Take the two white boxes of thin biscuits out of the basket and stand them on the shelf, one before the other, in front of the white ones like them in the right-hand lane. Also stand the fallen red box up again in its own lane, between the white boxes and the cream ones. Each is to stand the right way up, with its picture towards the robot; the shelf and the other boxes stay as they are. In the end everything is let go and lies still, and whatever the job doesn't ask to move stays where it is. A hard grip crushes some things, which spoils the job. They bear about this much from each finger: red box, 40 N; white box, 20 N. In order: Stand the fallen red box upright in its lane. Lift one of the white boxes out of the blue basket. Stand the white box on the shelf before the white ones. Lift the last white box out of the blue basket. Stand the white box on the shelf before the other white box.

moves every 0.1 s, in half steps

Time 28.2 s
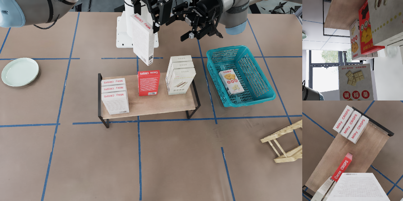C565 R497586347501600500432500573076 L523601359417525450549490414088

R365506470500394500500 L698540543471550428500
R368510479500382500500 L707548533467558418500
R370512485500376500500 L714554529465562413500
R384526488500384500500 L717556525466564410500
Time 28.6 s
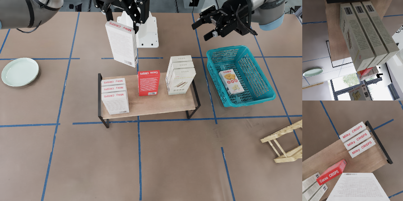C565 R482586344501600500406500534076 L547607363419546463521465409088

R396542490500394500500 L719556525466566408500
R421574493500418500500 L721556524466566408500
R441604497500436500500 L721554524466568408500
R463612499500458500500 L718558523468568409500
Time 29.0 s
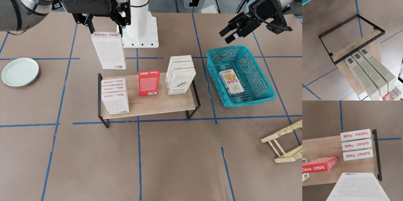C565 R471594343501600500400501497076 L574614365434571474480451415088

R479614501500474500500 L716562524468568409500
R490598502500484500500 L712576523470570409500
R494582502500490500500 L709590522469574407500
R497558503 L700616521472576408500
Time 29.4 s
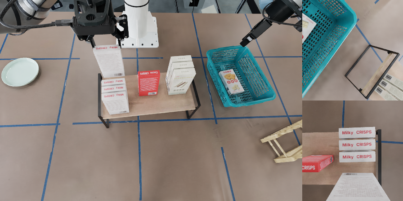C565 R469605342501600500401501489076 L595621367454586478446454430088

R499538503 L693636519476578407500
R499522503 L667662518482576413500
R499514503 L639678516489572421500
R499510503 L599694514496564433500
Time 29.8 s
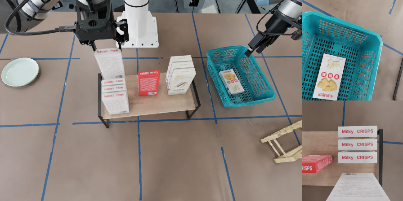C565 R469608342501600500401501488076 L618641369485597479412477459088

R499508503 L570706510502558444500
R501506502 L541712508505544457500
R501504502 L524716506506534470500
L512702504504522482500
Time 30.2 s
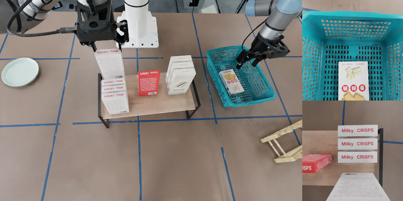C565 R469609343501600500401501487076 L624662369499598482403495477088

L505686502502514489500
L503656503502508493500
L501630502
L501600502
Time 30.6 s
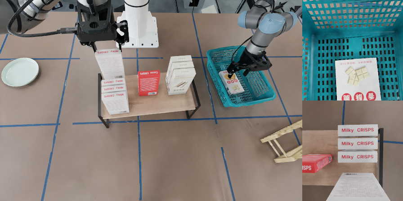C565 R469609343500600500401501487076 L625685370503598482402500482088

L501580502
L501560502
L500548500
L500532500
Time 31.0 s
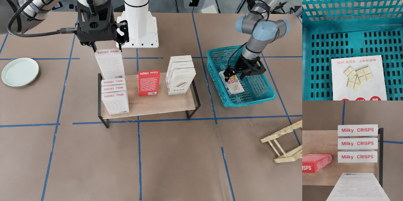C565 R469610343500600501401500487076 L625693370503598483402500483088

L500520500
L500512500
L500508500
L500504500
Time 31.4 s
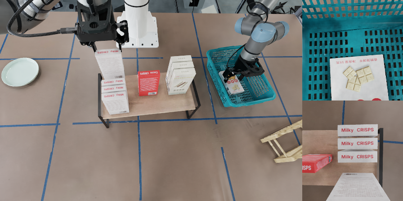C565 R469609343500600501401500487076 L625695370503598483402500483088

hold
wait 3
L501500502500492500500
L501502504500484500500
L501502502500484500500
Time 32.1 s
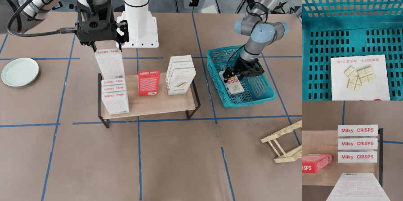C565 R469609343500600500401500487076 L625696370504598483402500480088

L499504503500488500500
L498504501500492500500
L498506501
L498506501
